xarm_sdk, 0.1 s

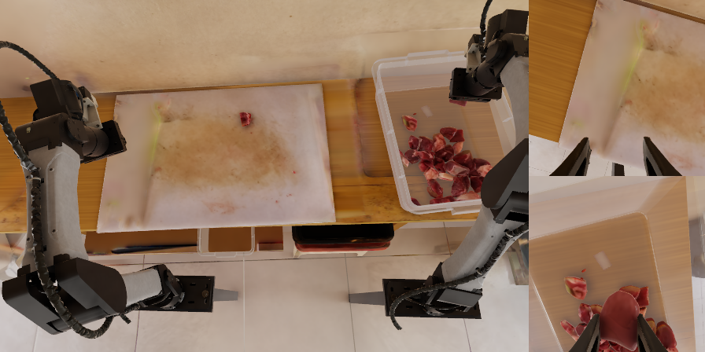R 467 -398 140, 27 -7 -96, -13 -99 3, 33. L 313 418 209, 38 13 -91, 33 -95 1, 49. Camera -6 22 872, 34 7 -94, 2 -100 -7
right.set_servo_cartesian([467.0, -397.7, 139.7, 178.2, -16.3, -7.1])
right.set_gripper_position(299)
left.set_servo_cartesian([312.9, 418.2, 209.3, 179.7, -23.8, 19.2])
left.set_gripper_position(445)

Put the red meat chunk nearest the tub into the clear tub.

right.set_servo_cartesian([481.0, -399.4, 66.3, 179.7, -18.5, -2.4])
right.set_gripper_position(277)
left.set_gripper_position(453)
